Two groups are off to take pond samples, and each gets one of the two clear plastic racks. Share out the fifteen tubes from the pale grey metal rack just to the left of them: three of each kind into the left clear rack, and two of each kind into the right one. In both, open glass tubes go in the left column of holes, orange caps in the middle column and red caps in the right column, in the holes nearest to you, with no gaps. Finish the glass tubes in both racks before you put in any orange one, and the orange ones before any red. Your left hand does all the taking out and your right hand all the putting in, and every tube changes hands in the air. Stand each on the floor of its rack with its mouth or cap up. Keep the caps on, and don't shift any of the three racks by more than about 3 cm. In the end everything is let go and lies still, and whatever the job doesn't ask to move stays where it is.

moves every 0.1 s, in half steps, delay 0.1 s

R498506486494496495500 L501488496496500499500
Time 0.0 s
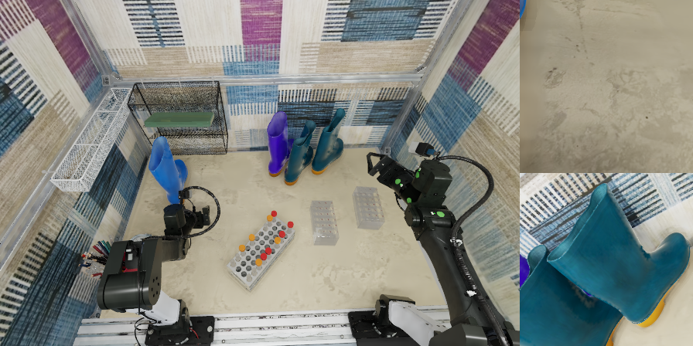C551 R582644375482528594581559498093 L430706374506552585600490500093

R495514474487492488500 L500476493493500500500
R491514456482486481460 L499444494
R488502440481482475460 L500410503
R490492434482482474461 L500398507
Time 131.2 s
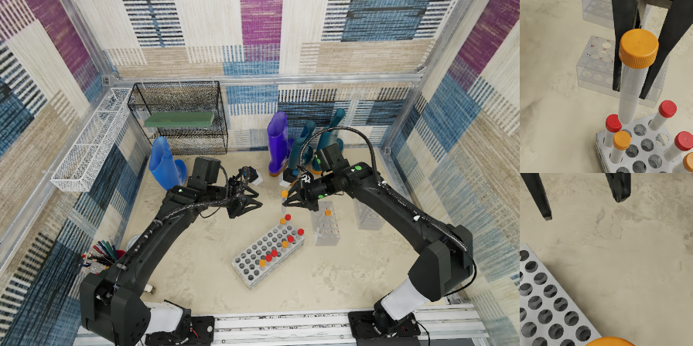C551 R509666350422563502507506600015 L494657347579555527534496406033

R559500505502536501500 L518518503507478498500
R568488504505540504500 L519522502507476498500
R572484504506542505500 L519522505510472497500
R563494503505534504500 L514518505508476496500
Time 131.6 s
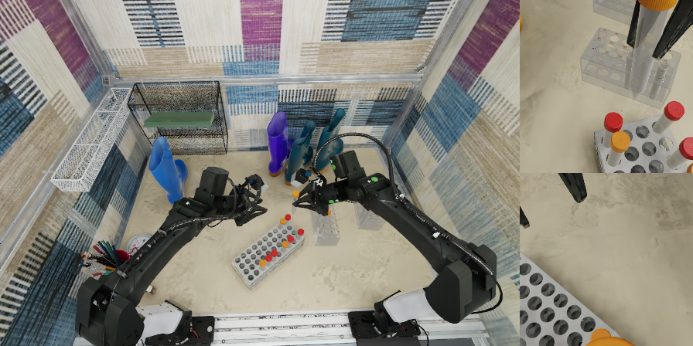C551 R518667350424563516525506597015 L497663345576556533542497409033

R567492501503538502500 L518520503508478496509
R572492502505542504500 L517520508509476494509
R562500502503534502500 L512516507509480494505
R568496499504538501500 L515520504508482496500
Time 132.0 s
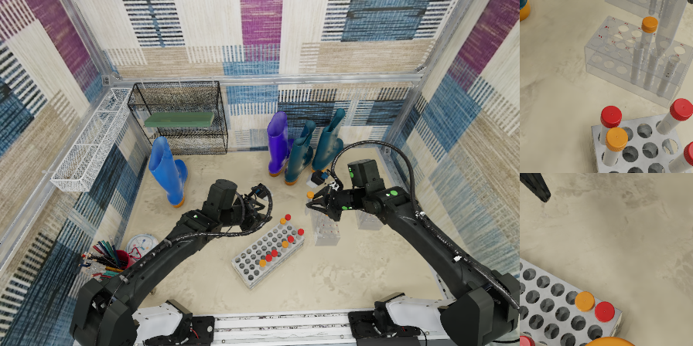C551 R529667349428563530543506590015 L500670343572557539549497413042

R574494501504542501500 L514518508509480494500
R591510499504550501500 L512530504509482494500
R598514499506554502500 L512536501509486494500
R569512502506538502500 L506516509510488493500
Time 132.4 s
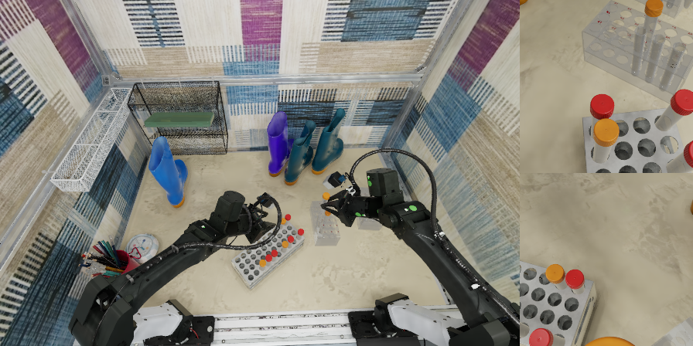C551 R541667348436562545560505580015 L502678341569558543554498416042

R556532505506532502500 L505508514510490493500
R547544508506528502500 L506504515510494493500
R546554505506526502500 L506512509508496493500
R535544507509520502500 L504516508505496496500
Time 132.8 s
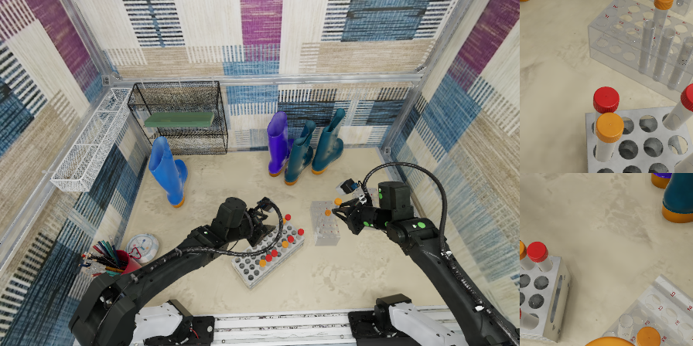C551 R549674347444563554573506569015 L503681341568556546557499418042

R523530513512514501500 L505516506
R516524512512508501500 L505512506
R513520512512506501500 L504510505
R512514511512506501500 L504510505
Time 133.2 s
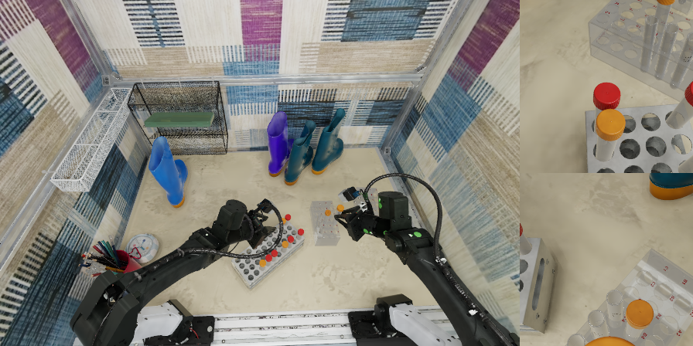C551 R552681347447563557576506564015 L503683341568556547557499418042

R508508509510504500500 L504510505
R507504508510504500500 L504510505
R508506506509504502500 L502510504
R508512503507504500500 L502510504
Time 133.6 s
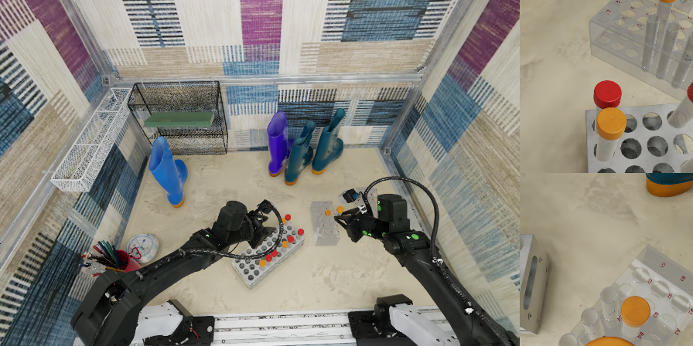C551 R553684347447562558577505564015 L503684342568556547557500418042

R507514500504504501500 L502510504
R508508503507504500500 L502508504
R506502505507504500500 L502506504
R506498505507504500500 L502506504
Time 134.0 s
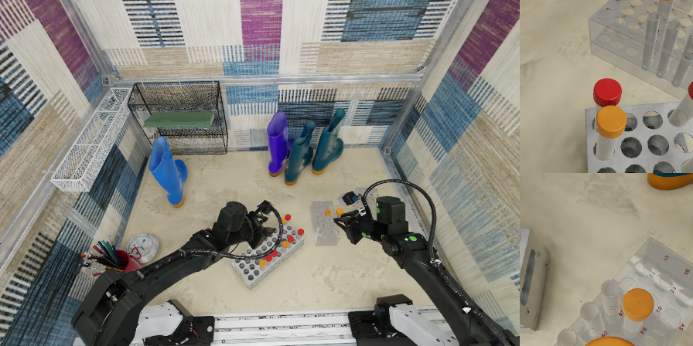C551 R553686347448563558577506563015 L503684342568555548557500418042

R506496505507502500500 L502506504
R506496505507502500500 L502504504
R505496504507502500500 L500500503
R505496504506502499500
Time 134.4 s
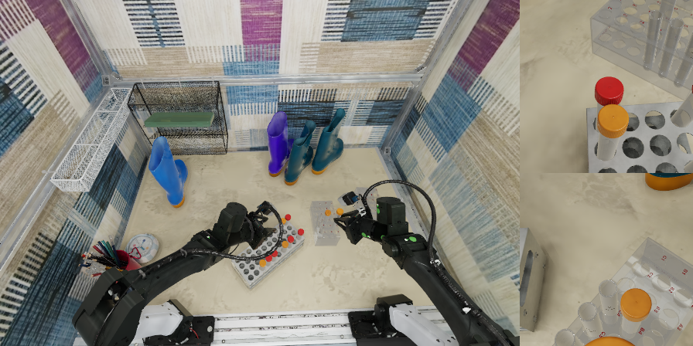C551 R553686347448562559577506563015 L503685342568555548558500418042

R503496502
R503498502
hold
hold
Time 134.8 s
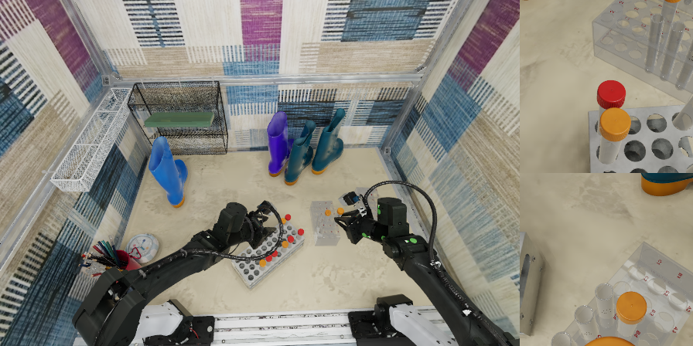C551 R554686348448561560578504563015 L503685342568554549558500419042

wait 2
R495500506 L504500501
R491500516500502500500 L508500503
R482500524 L517500510
R474498528 L527500518
R475494523502498501500 L538496529
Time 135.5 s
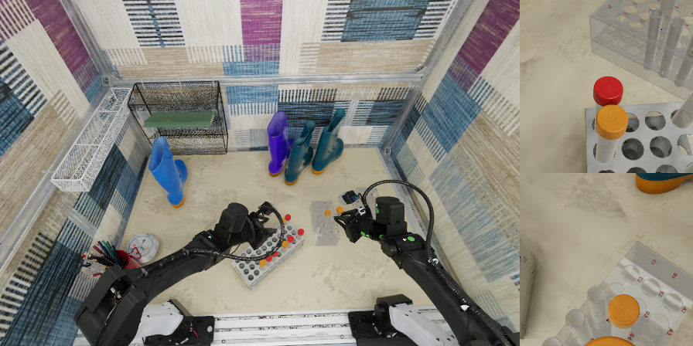C551 R553687349450562560579504562015 L504687342568556548558499418042

R483486520 L548484536504500495500
R491484516 L548482539506498495500
R490486513 L545486537508498493500
R490486510 L532486527506498495500
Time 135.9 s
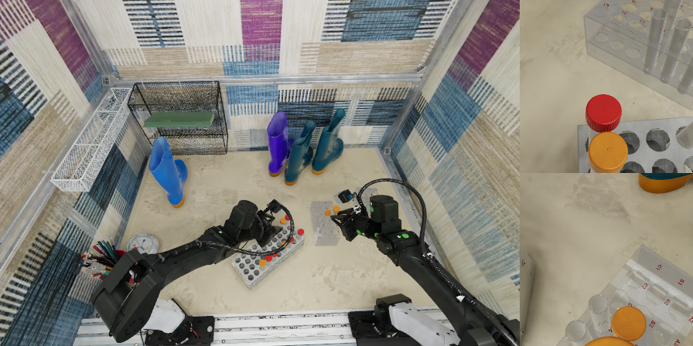C551 R552688351450562560579504562015 L510690345567558547558499418042

R491496508 L526488525506498495500
R491502506 L525486524506498495500
R491504506 L523484523506500495500
R492512501 L521488519505500494500
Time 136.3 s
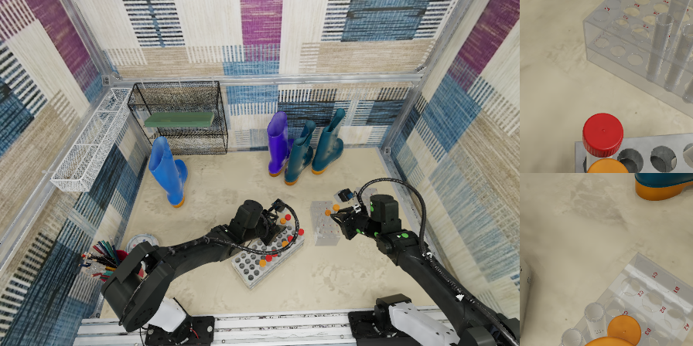C551 R552688352450561561579503562015 L512692347567557547558499418042

R493518500 L517488518505500494500
R491516498 L516484515506500495500
R492516501 L513486512505500496500
R492516501 L512486511
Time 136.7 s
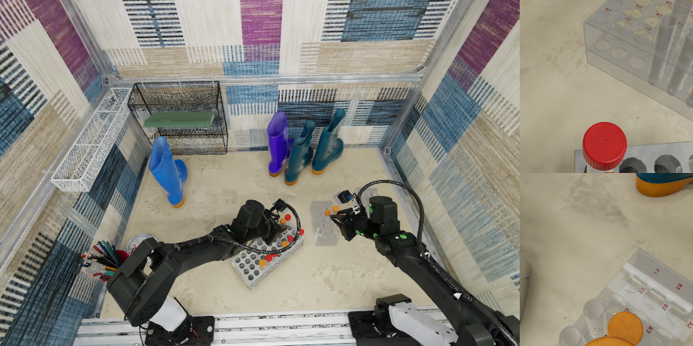C551 R552690352450561561579503562015 L514693348567557547558499419042

R492516501 L510488510
R491518498 L510490510
R491516498 L508490509
R491512498 L508490509
